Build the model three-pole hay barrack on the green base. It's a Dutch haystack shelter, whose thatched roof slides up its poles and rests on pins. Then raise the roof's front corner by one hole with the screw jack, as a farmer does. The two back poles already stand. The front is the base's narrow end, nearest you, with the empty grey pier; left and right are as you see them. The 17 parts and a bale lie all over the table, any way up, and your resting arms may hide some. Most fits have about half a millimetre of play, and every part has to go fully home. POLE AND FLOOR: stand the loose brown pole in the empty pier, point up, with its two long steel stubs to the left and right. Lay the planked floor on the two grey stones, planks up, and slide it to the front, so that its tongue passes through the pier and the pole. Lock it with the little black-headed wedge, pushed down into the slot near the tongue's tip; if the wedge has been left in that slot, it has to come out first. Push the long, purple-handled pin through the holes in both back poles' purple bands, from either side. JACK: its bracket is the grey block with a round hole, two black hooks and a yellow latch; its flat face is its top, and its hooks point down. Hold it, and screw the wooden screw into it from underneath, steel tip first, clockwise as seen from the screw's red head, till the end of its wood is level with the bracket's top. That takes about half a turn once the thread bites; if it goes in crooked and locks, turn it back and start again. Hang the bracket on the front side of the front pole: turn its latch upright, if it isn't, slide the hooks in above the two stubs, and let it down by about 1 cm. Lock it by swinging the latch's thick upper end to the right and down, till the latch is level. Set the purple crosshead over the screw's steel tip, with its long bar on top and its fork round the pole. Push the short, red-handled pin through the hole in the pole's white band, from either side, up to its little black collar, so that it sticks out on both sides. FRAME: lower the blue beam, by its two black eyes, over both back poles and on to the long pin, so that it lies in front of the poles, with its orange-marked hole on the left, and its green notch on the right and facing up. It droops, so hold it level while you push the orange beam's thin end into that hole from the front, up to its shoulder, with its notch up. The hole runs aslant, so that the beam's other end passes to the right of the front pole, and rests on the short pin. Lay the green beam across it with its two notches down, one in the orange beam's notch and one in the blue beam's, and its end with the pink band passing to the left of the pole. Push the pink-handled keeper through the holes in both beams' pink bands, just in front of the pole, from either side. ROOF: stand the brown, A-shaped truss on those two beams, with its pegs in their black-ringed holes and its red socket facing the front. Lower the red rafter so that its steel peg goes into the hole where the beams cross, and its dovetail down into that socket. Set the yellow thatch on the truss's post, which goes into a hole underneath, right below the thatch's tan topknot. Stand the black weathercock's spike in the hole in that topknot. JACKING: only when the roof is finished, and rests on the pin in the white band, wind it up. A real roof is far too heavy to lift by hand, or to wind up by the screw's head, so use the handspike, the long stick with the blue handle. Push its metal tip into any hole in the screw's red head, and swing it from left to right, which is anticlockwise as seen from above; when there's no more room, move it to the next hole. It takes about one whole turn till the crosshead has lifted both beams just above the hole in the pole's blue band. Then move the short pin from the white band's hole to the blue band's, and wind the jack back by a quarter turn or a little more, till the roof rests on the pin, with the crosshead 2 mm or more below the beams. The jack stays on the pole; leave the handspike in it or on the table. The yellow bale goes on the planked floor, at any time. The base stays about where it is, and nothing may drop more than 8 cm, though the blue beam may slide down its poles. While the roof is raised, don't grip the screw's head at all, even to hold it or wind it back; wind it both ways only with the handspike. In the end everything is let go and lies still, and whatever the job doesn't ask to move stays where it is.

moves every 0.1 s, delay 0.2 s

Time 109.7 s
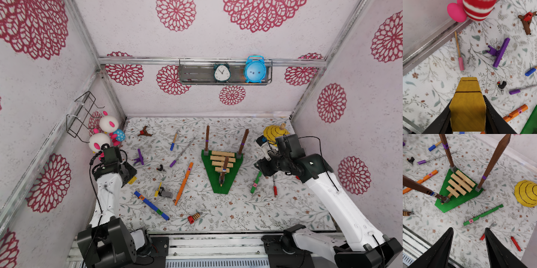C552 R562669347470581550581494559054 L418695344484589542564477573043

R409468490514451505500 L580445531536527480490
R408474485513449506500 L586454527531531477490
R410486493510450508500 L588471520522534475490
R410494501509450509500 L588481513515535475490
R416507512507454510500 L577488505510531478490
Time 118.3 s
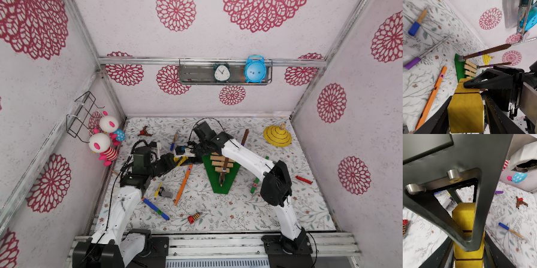C552 R478684353422562488470481593038 L476679355563547561559420501055

R501498502 L493502477494505500500
R501498502 L487494474496504500500
R501498501 L481484475499502500500
R500498501 L483480481501501499500
L486481485501500500500
L490483490501500500500
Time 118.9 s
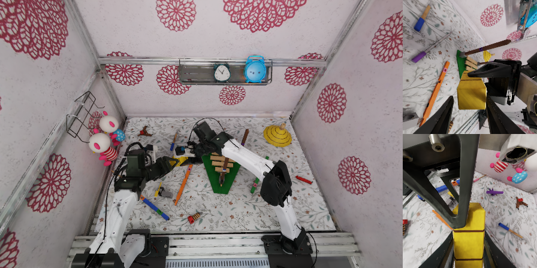C552 R478684353422562488469480593038 L472678349564548559559419501055

L491483494502499500500
L494485496
L496487497
L499489497
L499489498
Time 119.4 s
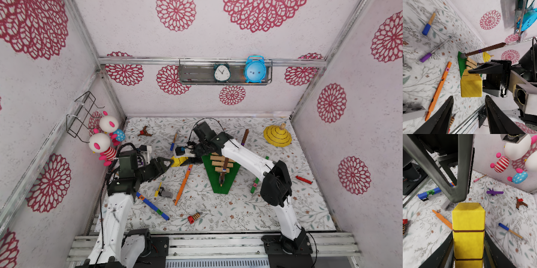C552 R478684353422562487469480593038 L467676347563548561559420502055

L499488498
L499488498
L499490498
L500494499
L500499499
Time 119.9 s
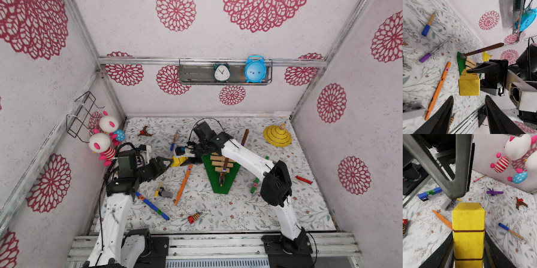C552 R478684353422562487469480593038 L467673347563547561559419501055

hold
hold
hold
hold
R519512508497504493490
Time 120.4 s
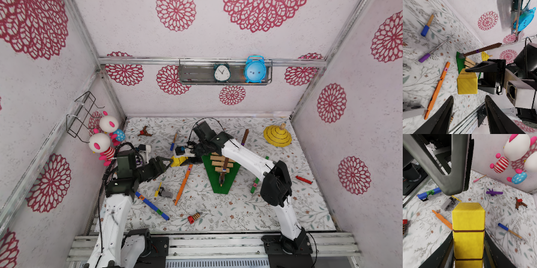C552 R478684353422562488469480593038 L467673347564547561559419501055

R538524515494508487490
R560533525491513482490
R575539533490517478490
R587543531489521474490
R591543525489523470490
R591541520492523466490
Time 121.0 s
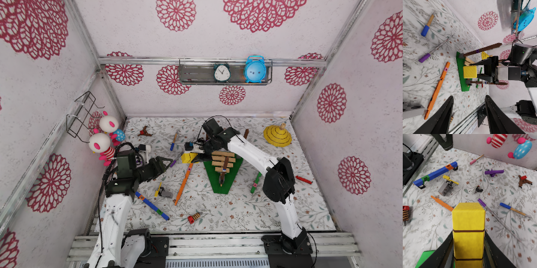C552 R494691362431572493480491598038 L467673347564547561559419501055

R589536519495522464490
R574527522499519469490
R560520528503517475490
R540522520502511483490
R526532509499507488490
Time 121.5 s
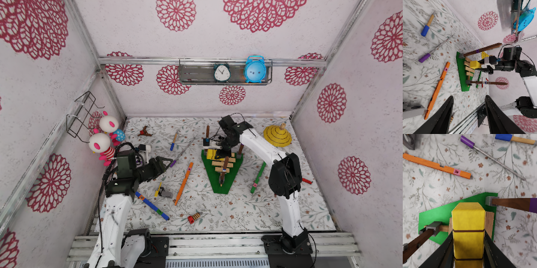C552 R524702374461592505505497600038 L467673347564547561559419501055

R517540499495504491490
R512543495494503493490
R510538494494503495490
R509534493493502495490
R508528494494502496490
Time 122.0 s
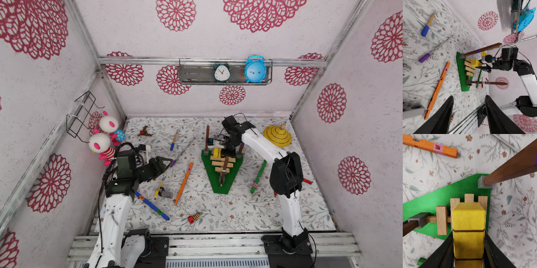C552 R532707378471595510511493599038 L467673347564547561559419501055

R507524496495502496490
R507523496495502497490
R507522495495502497490
R507522495494502497490
R507521495494502497490
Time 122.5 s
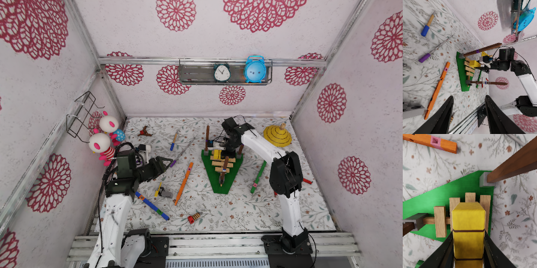C552 R532709377472595509511494599038 L467673347564547561559419501055

R506518496495502497490
R506513496496502497490
R504505498
hold
hold
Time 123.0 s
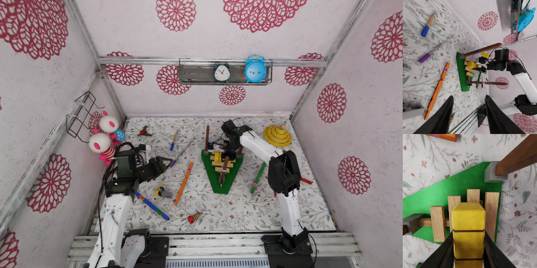C552 R533714376474596505512498599038 L467673347564547561559419501055

hold
R501500501500500500490
R500500501500500500516
R500499501500500500516
R500500501500500500515
R499498501
R497497501
R497496501
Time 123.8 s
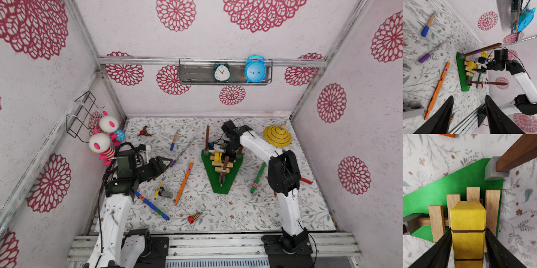C552 R534715376475597505513498599053 L467673347564547561559419501055

R502490495499498500500
R507484489496498499500
R508476490497498499500
R507469495500499500500
R505470497
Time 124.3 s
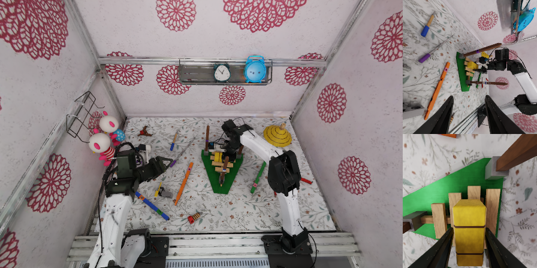C552 R535713375476597503513500599053 L467673347564547561559419501055

R504472497
R503474499503498502500
R501476501504498503500
R501480500504498503500
R499481499504498503500
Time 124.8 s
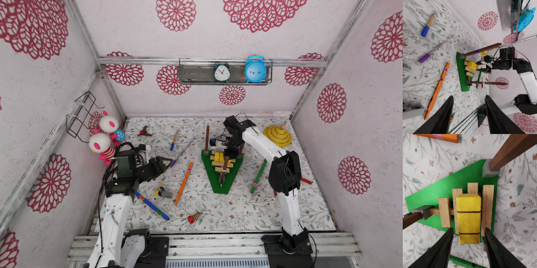C552 R537707376477597503514501599053 L467673347564547561559419501055

R498481499504498502500
R498481499504498502500
R498481499504498503500
R498483499504498502500
R498485498503498502500
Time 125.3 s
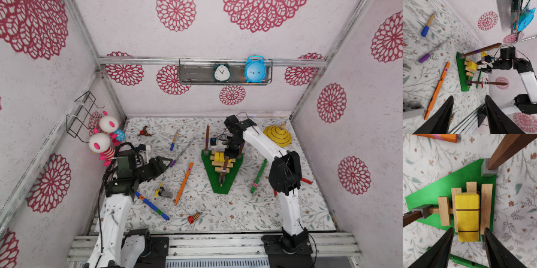C552 R537706376477597503514500599053 L467673347564547561559419501055

R499491498
R499498498
R499502499
R499502499
R499502499
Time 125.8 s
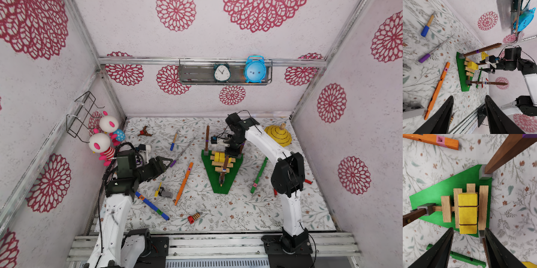C552 R537702376475597506513497599053 L467673347564547561559419501055

R499502499
R498502500
R499502500
R499502500
R499502500
R499502500
R488482503502506508500 L490516518509505521481
R476463505505511515500 L480531537517511543481
R469436506509514521500 L479547548517518553489
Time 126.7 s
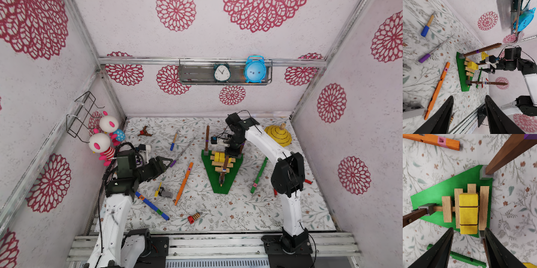C552 R537702376474596506513498599053 L467673347563548561560420500051

R467413506514515525500 L483555549514523556500
R480403499516519523500 L487557542511526552500
R497405493514523520500 L489557538508528549500
R529429486508531514500 L493555530504527541500
R554455482502537509500 L497552524501525535500
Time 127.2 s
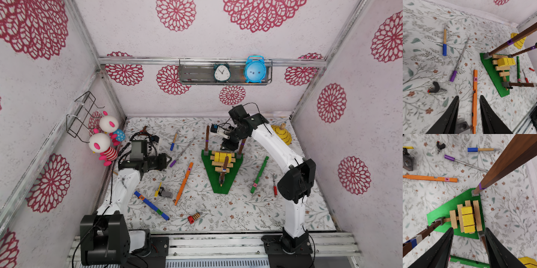C552 R529679376456587522530491595053 L462692364544572554590465474037

R573485478496541505500 L499539515500520526500
R582498480496544502500 L499529508500515519500
R580509475496545501500 L500518504500510512500
R576512472498544501500 L501513502499507508500
R572517468499543501500 L503510500498505505500
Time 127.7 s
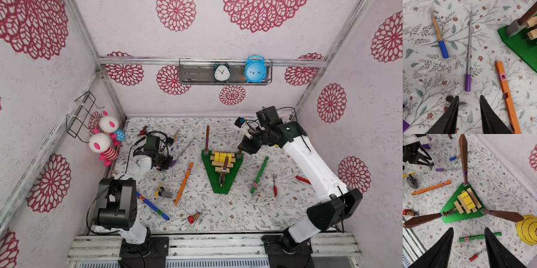C552 R550664364462584539567496574053 L461709372530585543586496450037

R570520466500542501500 L503507499498503503500
R560524467501537500500 L502506497498502502500
R552525468501532499500 L502505496
R538520479502525499500 L502506496
R528515489502519499500 L502505496
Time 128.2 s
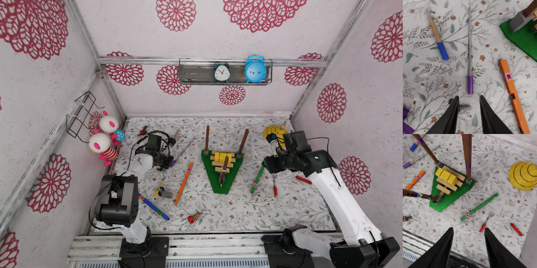C552 R576673346482586547594500535053 L461711373528586543584500446037

R519510497502513499500 L502505496
R514509500502510498500 L502504496
R511505503503507498500 L501503497
R509502505503506498500 L500502497
R508500506504505498500 L499502497
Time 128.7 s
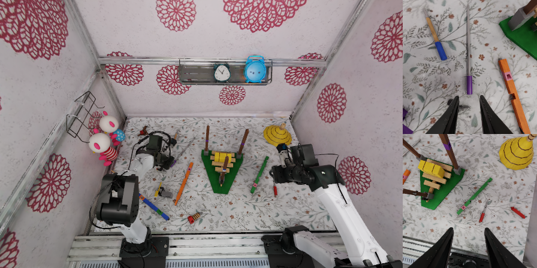C552 R583678339489587548598502520053 L462711373527587542583500445037

R507500507504504498500 L500501498
R508501507504504498500
R507501507503504498500
R506500506503504498500
R504499504502503499500
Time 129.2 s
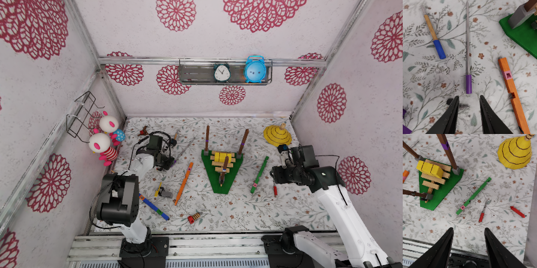C552 R584678339490587549598501518053 L462712373527587541583500445037

R502500502
hold
hold
hold
hold
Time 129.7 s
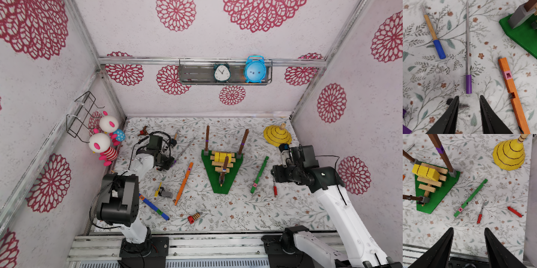C552 R585678341493586551599500515053 L462712373527587541583500445037

L503510510502498499500
L506520520505497499500
L508528520503497499500
L507529515502498499500
L505519510
L503512508
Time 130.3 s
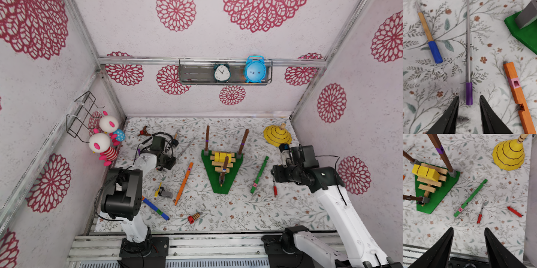C552 R585678341493586551599500515053 L464718376527587541584500445037

L502509506501499500500
L501510503
L501509501
L500505501
L500503502
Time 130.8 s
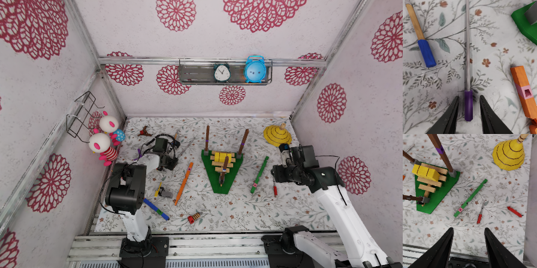C552 R585678341493586551599500515053 L465723378527587541584500445037

L500503501
L499503501
L499503500
L499504500
L499504499
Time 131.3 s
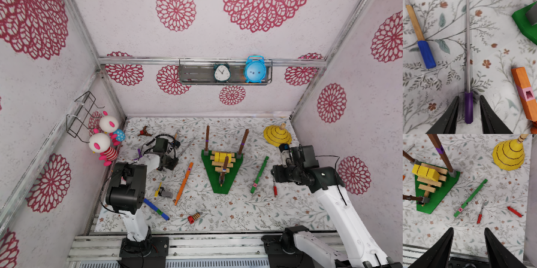C552 R585678341493586551599500515053 L466723378527587542584500446037

L499502499
hold
hold
L500499500500500500463
L500499500500500500463
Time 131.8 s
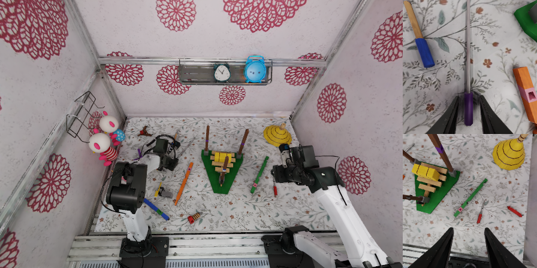C552 R585678340493586551599500515053 L465724378527587542584500446037

L500499500500500500485
L500499500500500500486
L500499500500500500486
L500499500500500500486
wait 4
R490484519511507503500 L502489488496510502490
R479468538522514507500 L504479476493519504490
R458455544528513513500 L499462488499531506490
R446447544530511518500 L494450503506540506490
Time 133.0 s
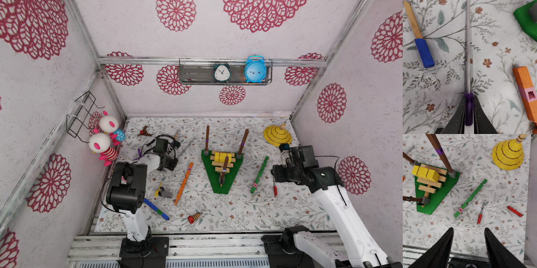C552 R584677342493584553599500513053 L466724377527587540583500444014

R438442535529509523500 L485444521514546505490
R434437529528508526500 L479445527518549505490
R433434519526507530500 L481457522518551504490
R433433512523506533500 L486469515517553504490
R436432502520506537500 L489473515518550503490
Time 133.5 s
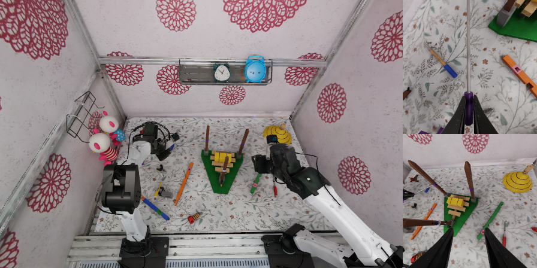C552 R559664351480564574598516512053 L459704385536585538551517415014

R437430495518505540500 L489470519521548502490
R440427488515506547500 L488469524522536502490
R443424484512507553500 L487471525521525502490
R442453489505511550500 L501482510513515500490
R440483495499513545500 L514490499506510498490
